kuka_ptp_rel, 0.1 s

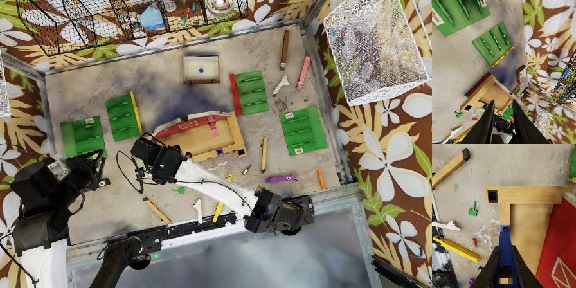R joints 52 128 122 -78 -5 -42, 268 68 131, -2 13 -99, 100 7 -1, 20. L joints 3 72 66 -46 20 -69, 337 266 228, 60 -30 -74, 68 -31 67, 29. Camera 248 -70 867, 8 -2 -100, -21 -98 0

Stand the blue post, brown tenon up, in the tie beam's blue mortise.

R: PTP_REL {A1 -0.07, A2 -0.06, A3 -0.81, A4 0.69, A5 0.00, A6 -0.03}
R: GRIP(0.0)
L: GRIP(30.0)
